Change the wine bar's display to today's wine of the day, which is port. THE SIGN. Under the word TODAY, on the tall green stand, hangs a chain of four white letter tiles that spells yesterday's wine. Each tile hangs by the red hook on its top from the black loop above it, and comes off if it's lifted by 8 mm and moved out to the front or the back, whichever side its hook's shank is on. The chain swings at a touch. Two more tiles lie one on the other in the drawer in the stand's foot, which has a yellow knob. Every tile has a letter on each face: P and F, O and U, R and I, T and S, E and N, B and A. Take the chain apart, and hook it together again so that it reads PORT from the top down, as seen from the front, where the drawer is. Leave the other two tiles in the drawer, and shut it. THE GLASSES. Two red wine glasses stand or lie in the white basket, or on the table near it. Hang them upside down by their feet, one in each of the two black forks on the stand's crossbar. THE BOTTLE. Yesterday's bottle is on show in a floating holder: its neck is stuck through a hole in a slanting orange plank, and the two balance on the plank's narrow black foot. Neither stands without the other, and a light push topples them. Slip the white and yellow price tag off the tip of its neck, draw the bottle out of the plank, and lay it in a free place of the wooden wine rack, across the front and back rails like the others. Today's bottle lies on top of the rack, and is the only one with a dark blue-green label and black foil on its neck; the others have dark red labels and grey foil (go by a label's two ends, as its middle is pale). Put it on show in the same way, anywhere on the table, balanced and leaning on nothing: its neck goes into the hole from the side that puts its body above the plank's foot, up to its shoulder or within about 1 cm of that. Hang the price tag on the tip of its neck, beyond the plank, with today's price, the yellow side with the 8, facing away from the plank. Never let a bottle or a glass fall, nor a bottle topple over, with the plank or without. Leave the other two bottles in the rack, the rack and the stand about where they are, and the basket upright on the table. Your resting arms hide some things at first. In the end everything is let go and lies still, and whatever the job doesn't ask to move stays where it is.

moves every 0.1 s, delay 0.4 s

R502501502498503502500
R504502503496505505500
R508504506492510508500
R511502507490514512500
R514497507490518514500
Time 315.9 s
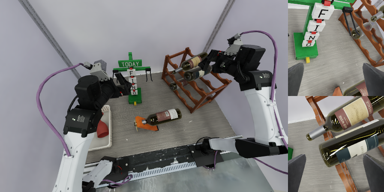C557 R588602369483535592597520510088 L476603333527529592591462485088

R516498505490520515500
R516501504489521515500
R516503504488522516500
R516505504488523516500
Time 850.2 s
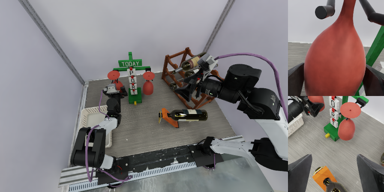C557 R541594326426527562564499577069 L455651368488489599599489511081

L499503501
L499507501
L499511500
L500512499
L500509498
L500510497
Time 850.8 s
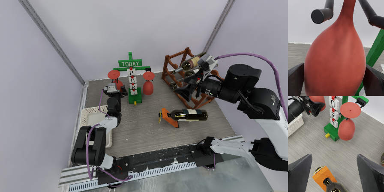C557 R541594326426527562564499577069 L455651369488489599599489511081

L500512496
L500514496
L500518495
L500520495
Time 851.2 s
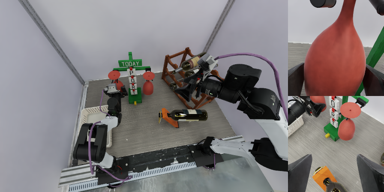C557 R541594326426527562564499577069 L455653369488488599599489510081

L500519494
L500517494
L500513493
L500510493
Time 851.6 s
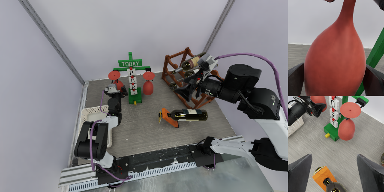C557 R541594326426527562564499577069 L455654370488487598599489510081

L499512493
L500512493
L500511494
L500505497
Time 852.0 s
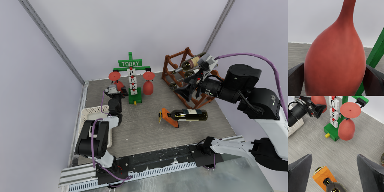C557 R541594326426527562564499577069 L455655370488486598599489510081

hold
hold
hold
L500499500500500500514
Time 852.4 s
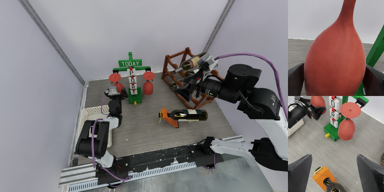C557 R541594326426527562564499577069 L455658368488489599599489511081

L500500500500500500508
L500499500500500500507
hold
hold
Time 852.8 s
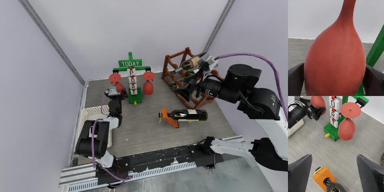C557 R541594326426527562564499577069 L455658368488489599599489511081

hold
hold
L501501488
L502501476
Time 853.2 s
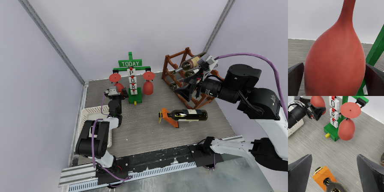C557 R541594326426527562564499577069 L455658368488488599599489510088

L504501464
L505492462
L504487471504499499500
L505488476504499499500
L504491480503499500500
L503494480
